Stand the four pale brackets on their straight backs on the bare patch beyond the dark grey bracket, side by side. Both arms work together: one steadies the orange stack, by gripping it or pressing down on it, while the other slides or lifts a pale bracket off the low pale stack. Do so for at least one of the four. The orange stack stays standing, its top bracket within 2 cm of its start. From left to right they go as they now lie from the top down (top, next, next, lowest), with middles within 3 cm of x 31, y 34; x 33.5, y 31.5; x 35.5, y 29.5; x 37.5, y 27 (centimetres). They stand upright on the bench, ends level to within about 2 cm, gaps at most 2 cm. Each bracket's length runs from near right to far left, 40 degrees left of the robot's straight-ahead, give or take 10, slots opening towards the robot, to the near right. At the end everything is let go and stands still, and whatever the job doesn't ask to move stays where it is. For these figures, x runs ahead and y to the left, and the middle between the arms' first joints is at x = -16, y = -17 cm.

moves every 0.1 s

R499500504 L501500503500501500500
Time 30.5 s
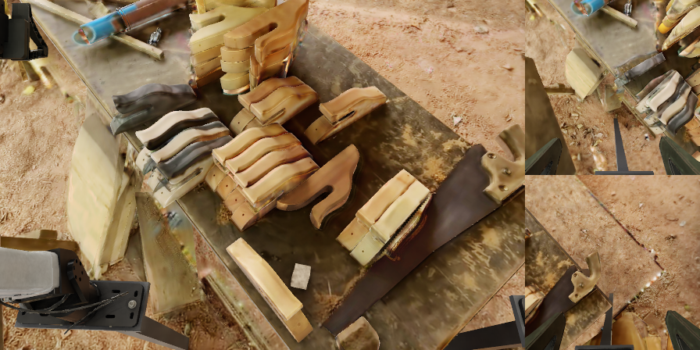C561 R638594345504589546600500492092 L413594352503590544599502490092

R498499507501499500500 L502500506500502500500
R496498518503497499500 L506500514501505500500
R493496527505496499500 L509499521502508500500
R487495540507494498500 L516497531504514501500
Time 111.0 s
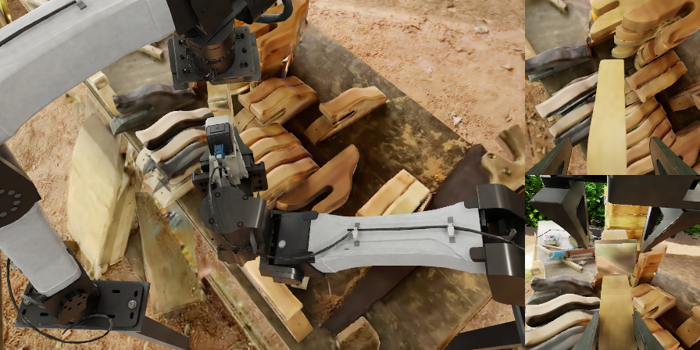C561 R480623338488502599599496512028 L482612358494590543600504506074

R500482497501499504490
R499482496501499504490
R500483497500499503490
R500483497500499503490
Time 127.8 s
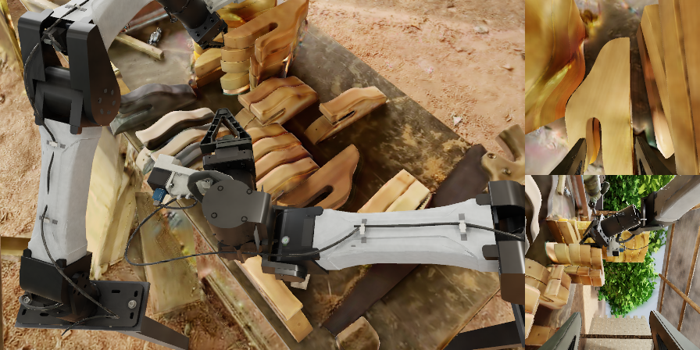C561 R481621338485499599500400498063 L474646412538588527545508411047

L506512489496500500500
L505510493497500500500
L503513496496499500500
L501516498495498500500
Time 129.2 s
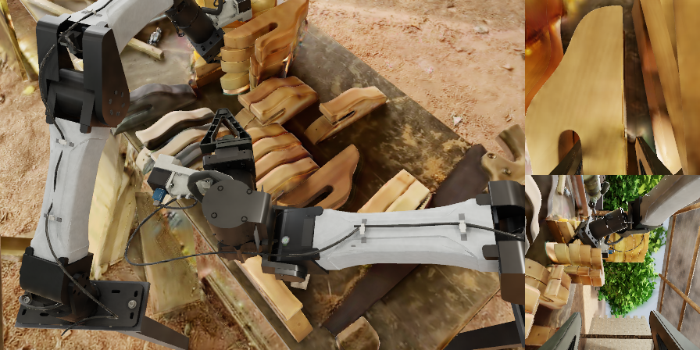C561 R481621338485499599500400498063 L476655410537591520544502410047

L498499503
L498499503
L498499503
L498499503
L498499503
L498500503
L498501502
L498502501
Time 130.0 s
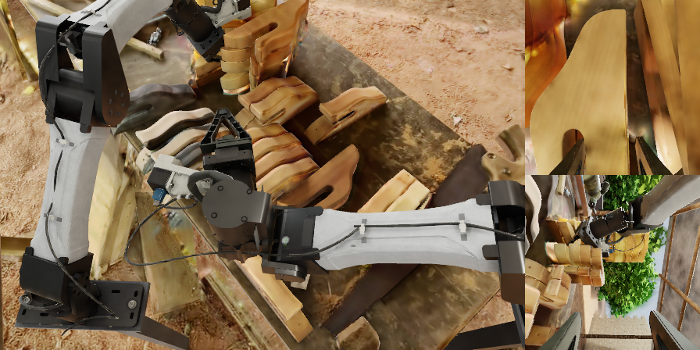C561 R481621338485499599500400498063 L475654411537590521544502410047

L499502501
L499502501
L499502501
L499502501
L499501501
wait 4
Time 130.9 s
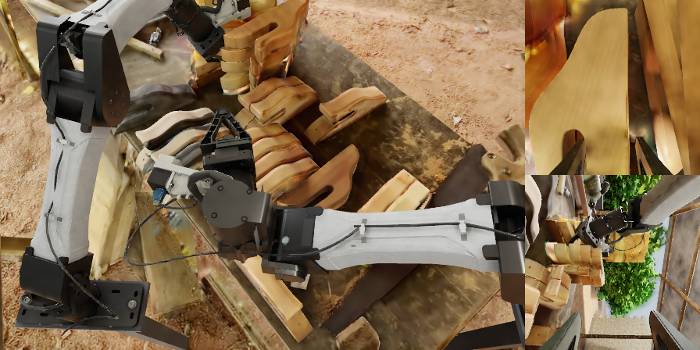C561 R481621338485499599500400498063 L475655411538590520545501411047

hold
hold
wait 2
L500500500500501501460
L500500500501501500460
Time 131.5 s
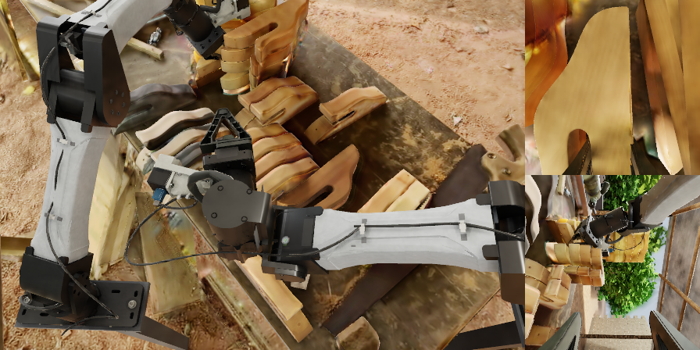C561 R481621338485499599500400498063 L475654411538591520545501411033

L500501500501501500468
L500501500501500500468
L500501499500500501468
L497489498502501500490
L495477498504500500490
L492458497506500499490
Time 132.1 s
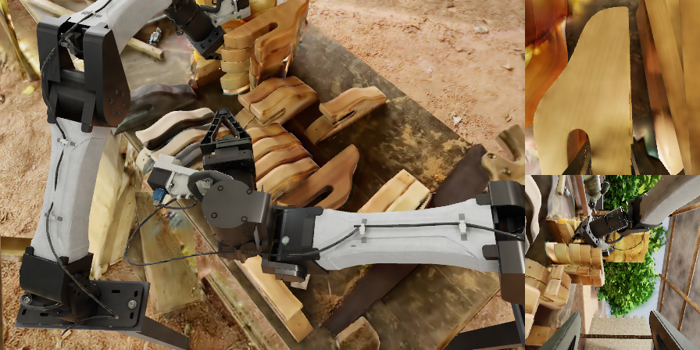C561 R481621338485499599500400498063 L475654411538591520545501411033

L489441496508500498490
L486423495511499498490
L488409497515498497490
L488412485515491497490
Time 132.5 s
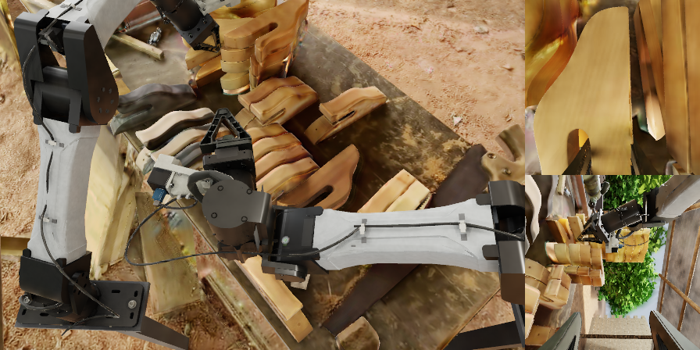C561 R481621338485499599500400498063 L470643409537590522548502412033

L488422475513483498490
L483437460507474499490
L481451455503468499490
L482460452500465500490
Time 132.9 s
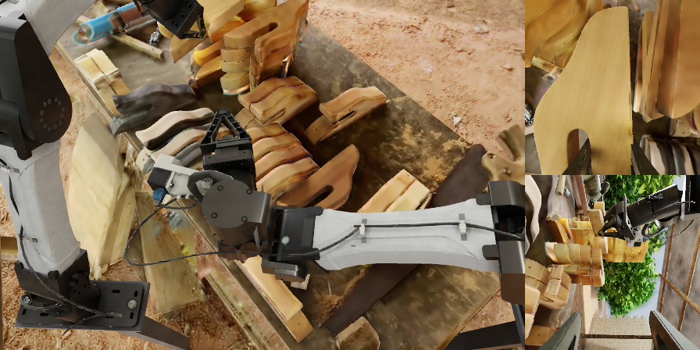C561 R481621338485499599500400498063 L466627398531589535568505427033

L483462452500464500490
L482461452501463500490
L480461450502461500490
L492465447503460500490
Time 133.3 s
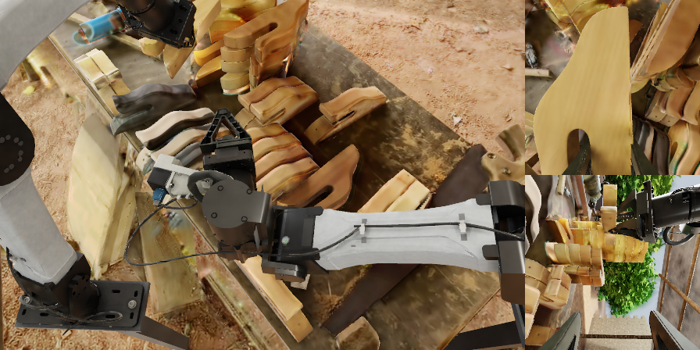C561 R481621338485499599500400498063 L464618383517591538589503454033

L504471445503458500490
L517481452503463500490
L522488462504468500490
L523492471506471500490
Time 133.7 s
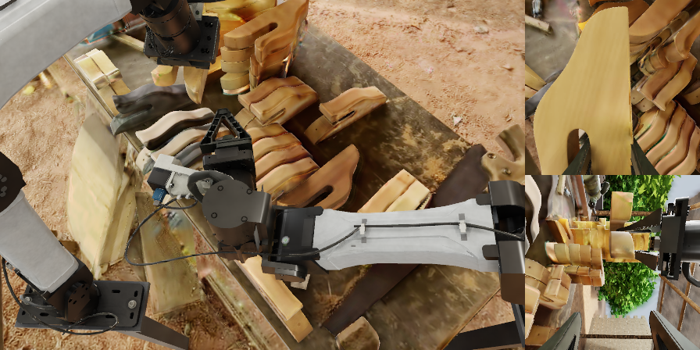C561 R481621338485499599500400498063 L473616367504593537598503481033

L526491476507473500490
L524490484508477500490
L520491489508480500490
L508490497508486500490
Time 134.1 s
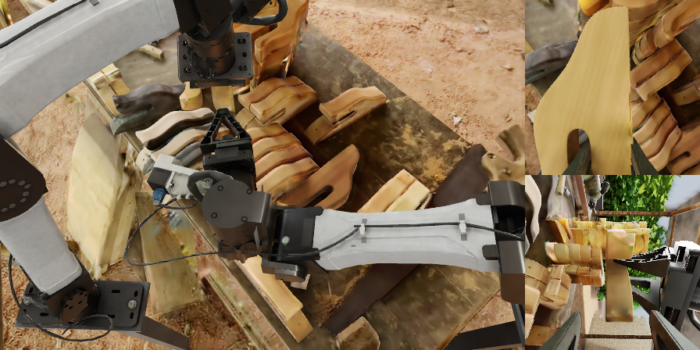C561 R481621338485499599500400498063 L482617360497593536600504498033

L501488503509490500490
L496487505508494501490
L496488505508497502490
L496489504507498502490
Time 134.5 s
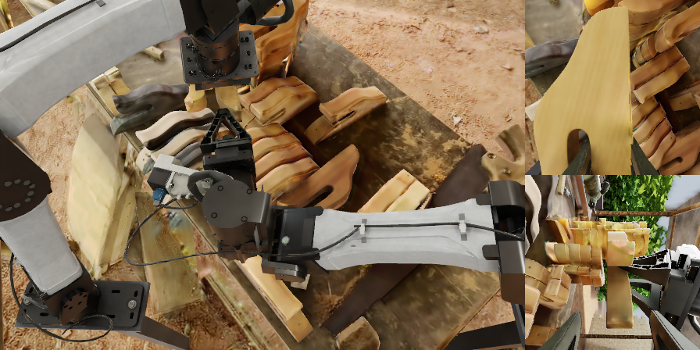C561 R481621338485499599500400498063 L483616360496592538600503505033

L496490503506499502490
L497490503506500502490
L497490503506500503490
L497490503506500503490
L497490503506500502490
L497490503506500502490
L496490503506500502490
L497490503506500502490
L497490503506500502490
L497490503506500502490
L496490503506500502490
L496490503506500502490
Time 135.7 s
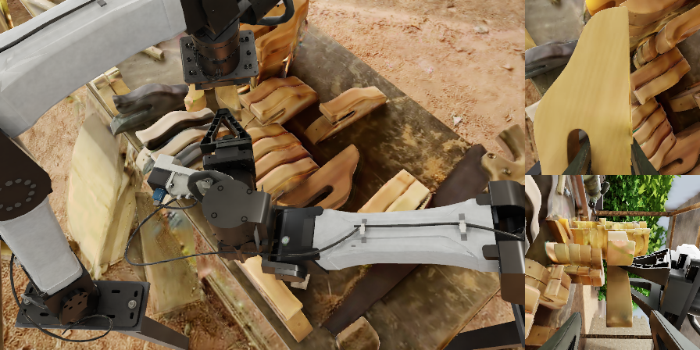C561 R481621338485499599500400498063 L483616360495592538600503506033

L497490502506500502490
L497490502506500502490
L498491502505500502490
L498491502505500501490
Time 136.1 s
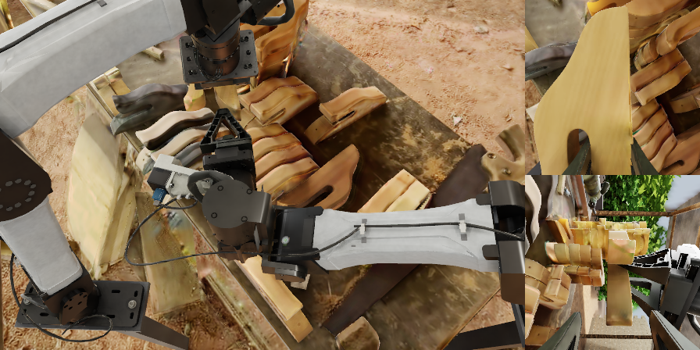C561 R481621338485499599500400498063 L483616361494592539600504506033

L498491501505500501490
L498491501505500501490
L498491501505500501490
L498491501505500501490
L498492496505500501490
L497493490504500501490
R500500500500500500487 L495495480503500500490
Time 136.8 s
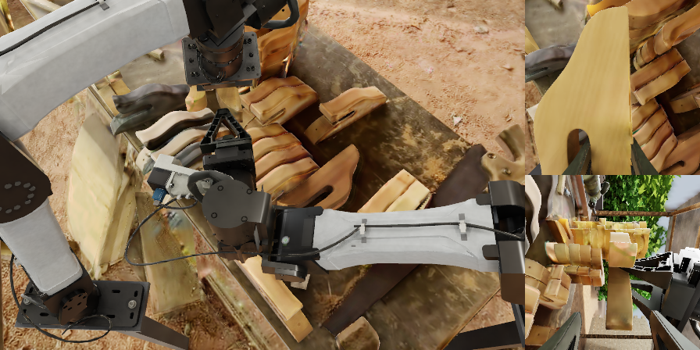C561 R481621338485499599500400498060 L484616359493591541600505505033

R500500500500500500487 L492497473
R500500500500500500494 L492497474
L493497478503499499490
L494498487
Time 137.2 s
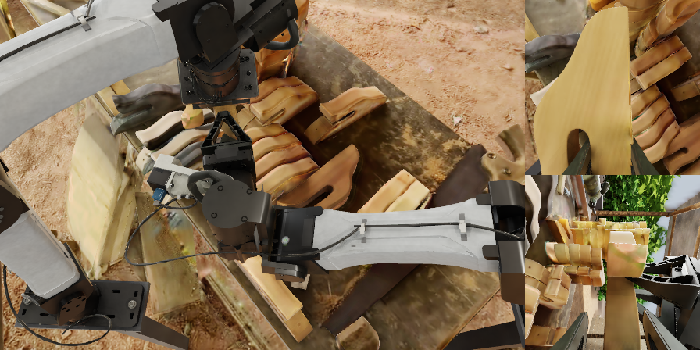C561 R481621338485499599500400498050 L483616351494591542600505505033

L494499494
R500500500500500500460 L494498498
R500500500500500500460 L493498498
R500500500500500499471 L494497498
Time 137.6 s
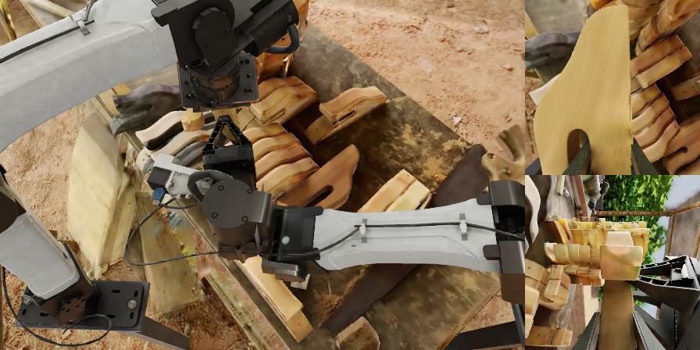C561 R481620338485498599500400498028 L483616351494591542600504506033

R500501500500500499472 L494498498
R500501500500500499472 L494498498
R500501500500500499472 L494498498
L494498498501499501516
L494498498501499500516
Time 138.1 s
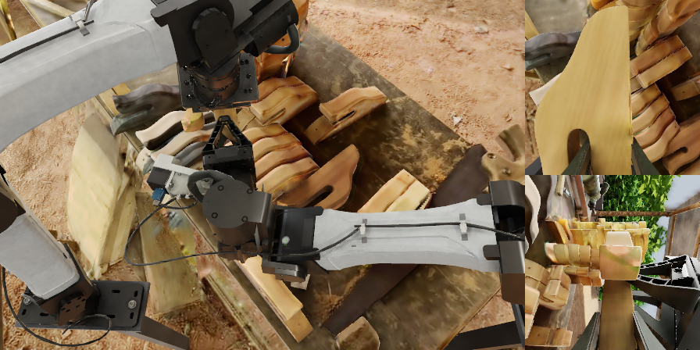C561 R481620338485499599500400499028 L483616351494590542600504506040

L494497498501500500514
L495499497
L496502497
L497504497
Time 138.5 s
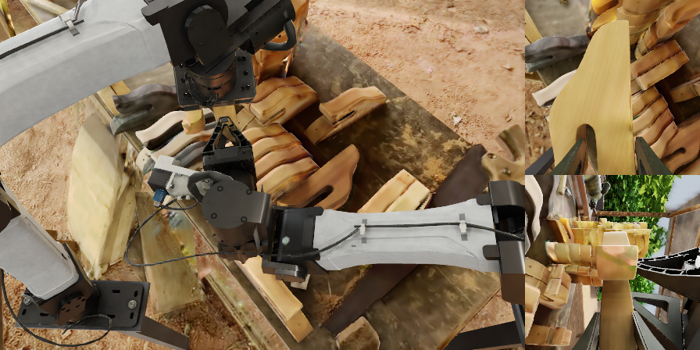C561 R481621338485499599499400499028 L482614351494590544600503506047

L497493497
L497482497
L500465501501500498500
L504458505503500496500
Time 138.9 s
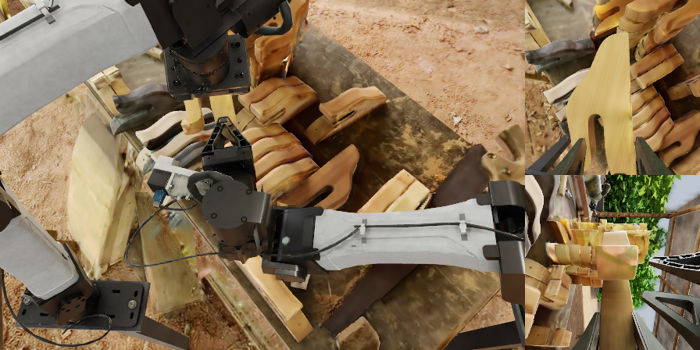C561 R481621338484499599499400499028 L481605350495589545600502506047

R500499500500501507490 L506471509505500494527
R500499500499501513490 L506485512506500493527
R500501501495501533490 L504494511505500493513
R500502501493501551490 L501495508504501493500
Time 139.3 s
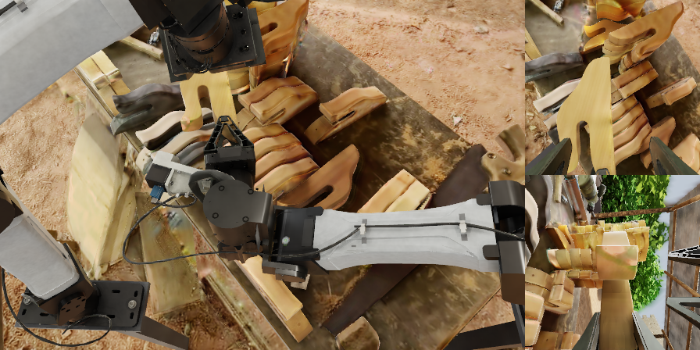C561 R481620338485498599509400500028 L484598353503585552599492506074

R500501500491501567490 L495498503502501497500
R500500500490501574490 L494502500
R500501500489501578490 L496505499498502502500
R500501500489501580490 L497506500498502502500
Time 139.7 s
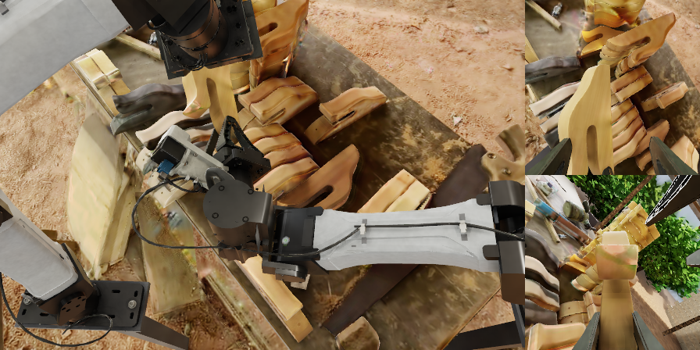C561 R480619338486499599574433510028 L484595354507583555599488507074

R500501501490501575490 L496511501496502504500
R500501501490501569490 L495515502495502506500
R500501500493501549490 L493526504491502510500
R500501500496501531490 L491536506488502514500
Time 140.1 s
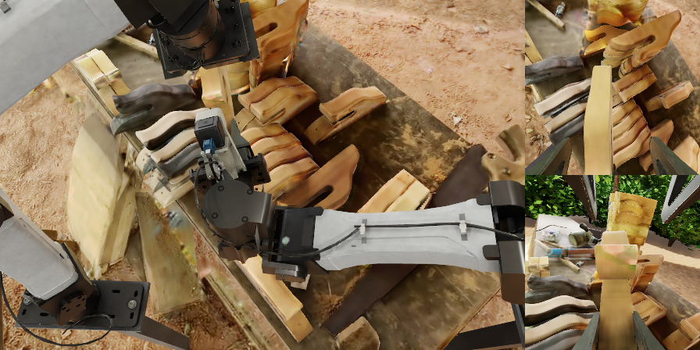C561 R480618338487501599598484513028 L483596354505584554599490507074

R500500500498501517490 L494537508488502514500
R500500501499501509490 L496532506489502511500
R500501501499501505490 L498520503492502507500
R500501500499501504490 L499512502494502504500
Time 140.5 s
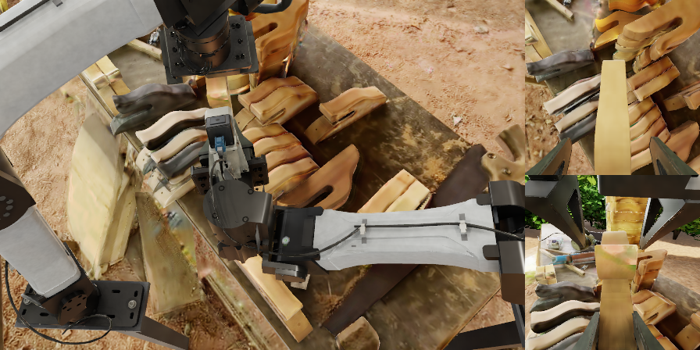C561 R480618338487501599599497513028 L481605356494588546600503508074

R500501500500501503490 L500509501496502502500
L501507502496502501500
L500507501496502501500
R500502501 L501507501496502501500
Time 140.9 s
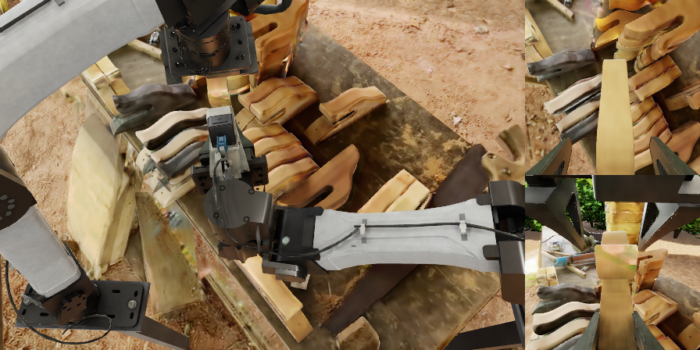C561 R480618338487501599599499513028 L481605356494589546600503507074

R500502501 L501507501496502501500
R500502500 L501507501496502501500
R500502500 L501507501496502501500
R500502500 L501507501496502501500
R500502501 L501507501496502501500
R500502501 L501507501497501501500
R500502500 L501505500
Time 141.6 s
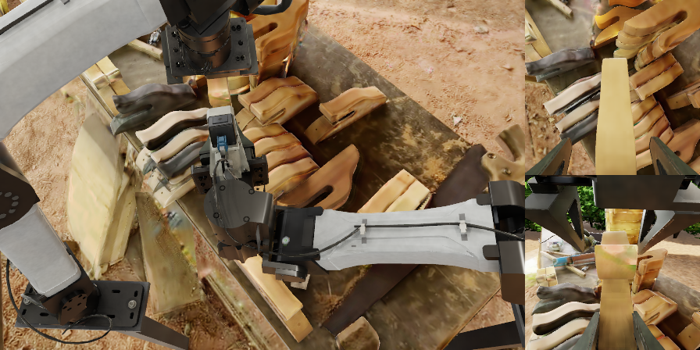C561 R480618338487501599599499513028 L481607357494590544600504506074

R500502500 L501503500
R500502500
R500502500
R500502500
R500502501
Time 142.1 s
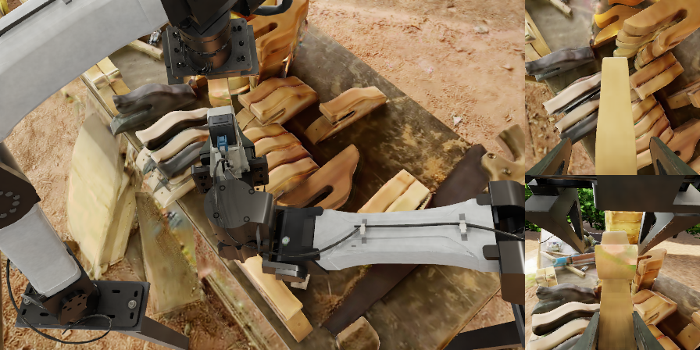C561 R480618338488501599599499512028 L481607357494590544600504506074

R499502501
R499502500
R499502500
R499502500
R499502500
R499502500
R499502501
R499502500 L500500500500500500460
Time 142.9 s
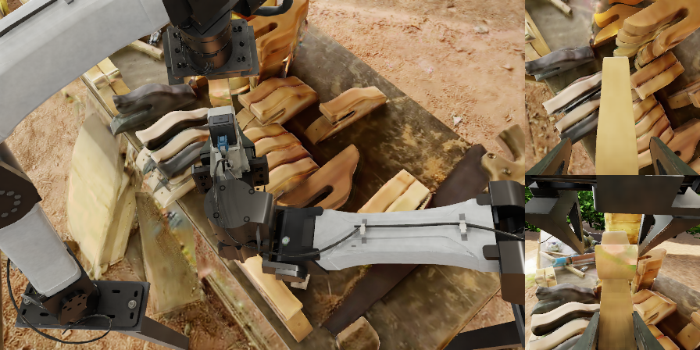C561 R481618338488501599599499512028 L481607357493590543600504506064

R499502500 L500500500500500500460
R499502500 L500499499500500500460
R499502500 L499499500500500500465
R501502501 L499499500500500500472
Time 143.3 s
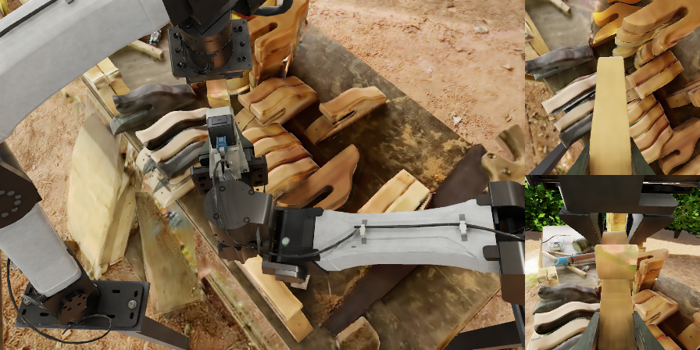C561 R480617338487501599599499513028 L481607356494590543600504506029

R501502501 L499499500500500500472
R501502500 L499499500500500500472
R500502500500501500523
R500502500500501500523
R500502500500501500518
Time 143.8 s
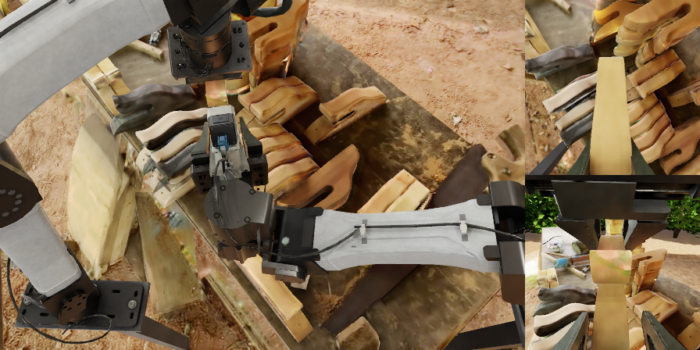C561 R480617338488500599599501512049 L481608356494591542600504506028

R499504500 L500498501
R499505500 L500498501
R499505500 L500498501
R499506500499500498513 L499496509
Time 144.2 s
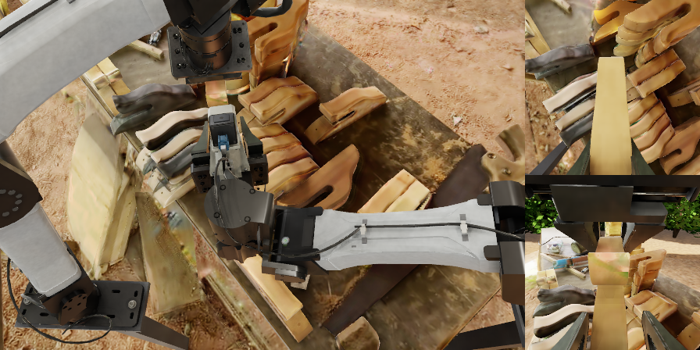C561 R481617338488500599599501512053 L481608356494591542600504506028

R499506500499500498513 L498493516
R499505500499499499507 L496491525
R499504501 L494491527
R499504500 L477494523501498501490
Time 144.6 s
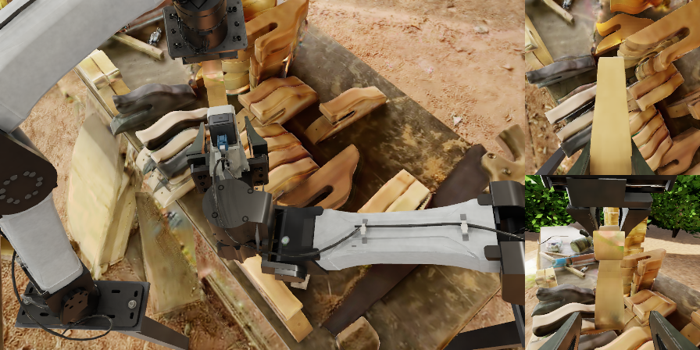C561 R481617338488501599599500512062 L478606365493590542600504508028

R498504500 L460497517501496501490
R498504500 L443500508502493501490
R498504500 L432500499502492500490
R498504499 L427497499504491500490
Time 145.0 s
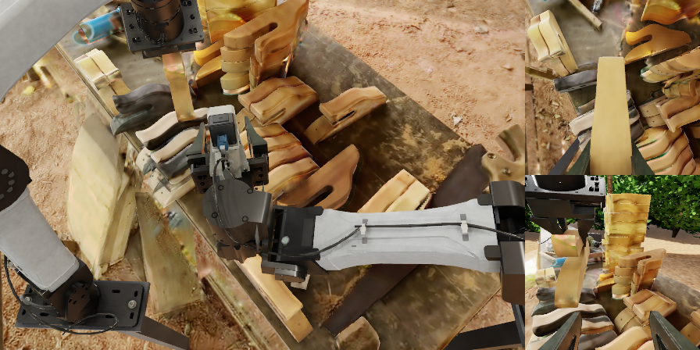C561 R481617338488501599599500512062 L459608370487590541598505519028

R498504499 L426498504505490500490
R498503500501499490500 L427508520505488501490
R499503500503499480500 L429516532505486502490
R499503500505499459500 L442521544505487502490
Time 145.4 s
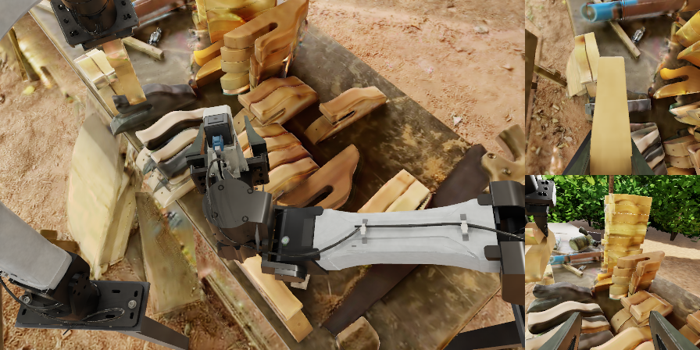C561 R480617338488500599599491512062 L433609380480586546593502537028

R498504500507499442500 L455525550503487503490
R499505500509499429500 L470531556502488504490
R499503500510499423500 L477526561504488503490
R498504500510499419500 L479515562508487503490
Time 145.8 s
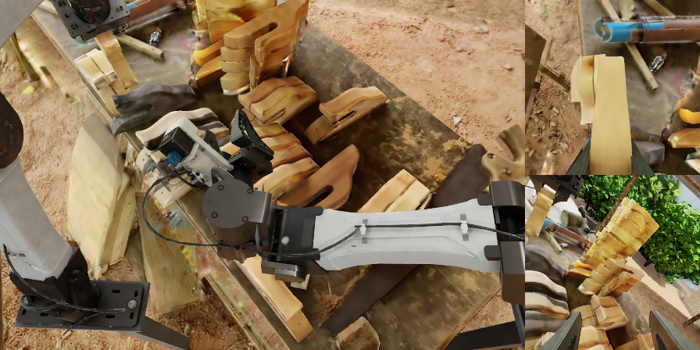C561 R480618338488499599573433509062 L422622400472586543588504548028

R498504500510499418500 L478509561509486503490
R498504500509499428500 L483512543506488503490
R498503500508499439500 L488517526502491503490
R498503499505499459500 L494526511497494502490
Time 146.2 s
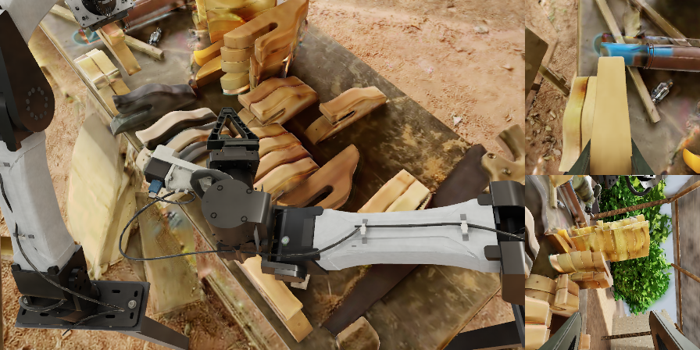C561 R481619338486498599516401501062 L418630413466584541583506555028

R498503499503499475500 L498532506494495502490
R499503500502499487500 L498537503492496502490
R499503500501499493500 L499539502491496503490
R499504500500499496500 L499528502494497502490
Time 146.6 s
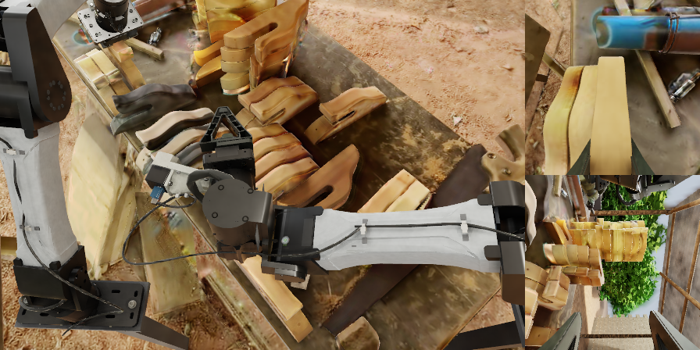C561 R481619338486498599502400498062 L418644413464589530582514555028

R499504500500499497500 L499516502498497502490
R499504500 L499502503501497502490
R498504500 L499496503502497502490
R498504500 L499496503502497502490
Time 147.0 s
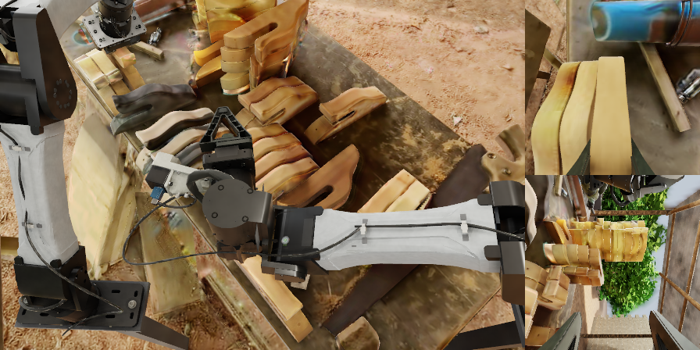C561 R481619338486498599502400498062 L417647414464589528582516555028

R498504500 L500497502502497502490
R498504500 L500498502502497501490
R498504500 L500498502502498501490
R498504499 L500498502502498501490
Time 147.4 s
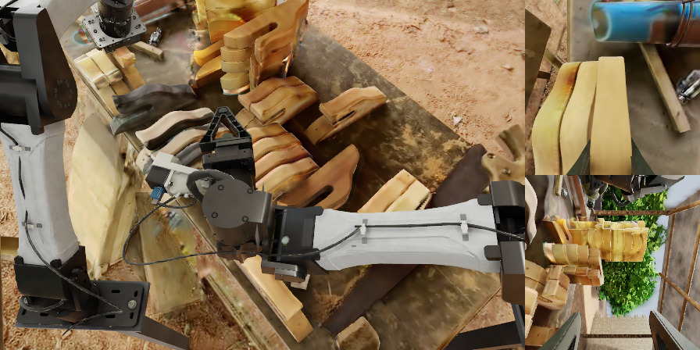C561 R481619338486498599501400498062 L417647414464589528582516555028

R499504500 L500498502502498501490
R499504500 L500498501502498501490
R499504500 L500498501502498501490
R499504500 L500498501502498501490
R499504500 L500498501502498501490
R499504500 L500498501502498501490
R499504500 L500498501502498501490
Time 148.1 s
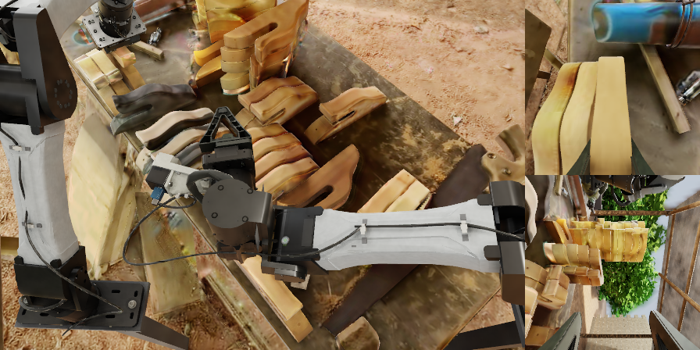C561 R481619338486498599501400498062 L417647414463589528581516556028

R499503500
R500502500
R500501500
hold
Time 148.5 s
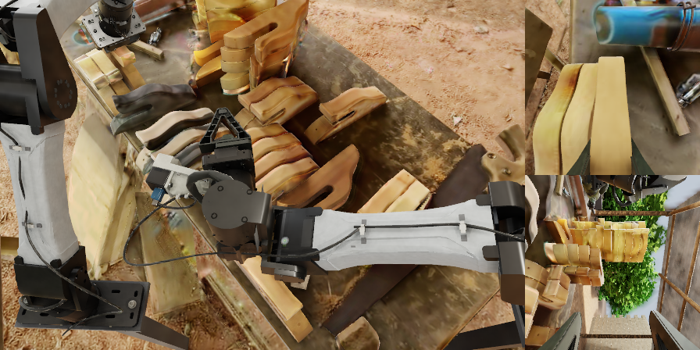C561 R481620338486498599501400498062 L417647414463588528581516557028

hold
hold
hold
L500502499
L500504500499500501490
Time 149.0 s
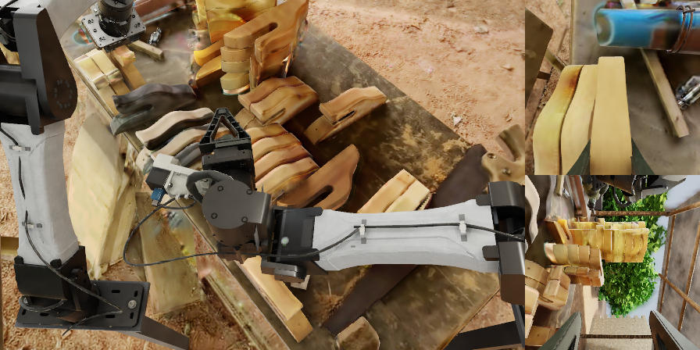C561 R481620338485498599501400498062 L417647414462588529580515558028

L499509499497500501490
L499514500496500501490
L500519500495500501490
L500521501495500500490
